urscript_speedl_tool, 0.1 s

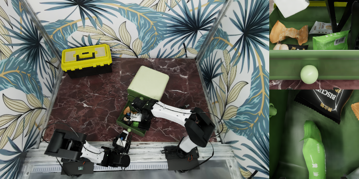R 61 906 275, -12 99 -10, 18 12 98, 56. L -36 912 209, 42 36 83, 90 -1 -44, 44. Camera 962, 1 86 51, 100 -1 0

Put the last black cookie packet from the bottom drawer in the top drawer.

speedl(in_tool([0.101, 0.005, -0.055, 0.02, -0.27, 0.40]), a=5) # right
rq_move(92) # right
speedl(in_tool([0.000, 0.000, 0.000, 0.00, 0.00, 0.00]), a=5) # left
rq_move(131) # left
